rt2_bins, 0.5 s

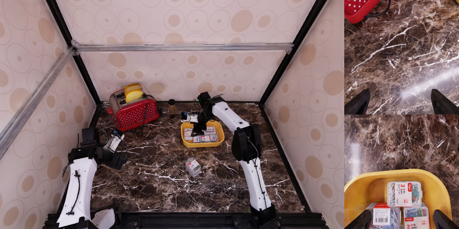R 460 -59 84, 3 45 -89, 100 -4 1, 83. L 243 306 173, 44 -22 -87, -43 -90 1, 87. Camera -123 64 895, 65 -1 -76, 0 -100 0

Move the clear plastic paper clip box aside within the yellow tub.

0 128 127 114 112 125 127 32 128 128 128 128 128 128 17
